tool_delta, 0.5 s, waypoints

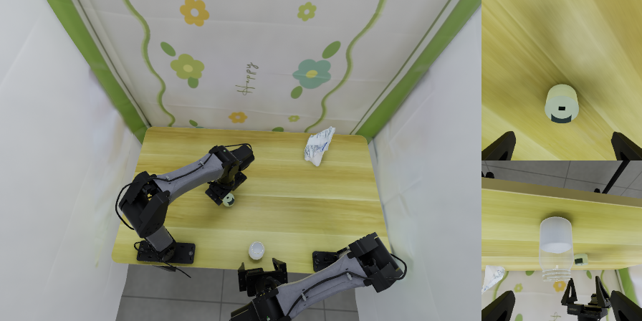R 59 831 84, -12 76 64, -99 -3 -14, 92. L -47 861 335, -1 100 0, 68 1 73, 92. Camera 946, 0 88 48, 100 0 0

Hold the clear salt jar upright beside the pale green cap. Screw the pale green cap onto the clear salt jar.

R497493500503497496500 L500500500500499500500
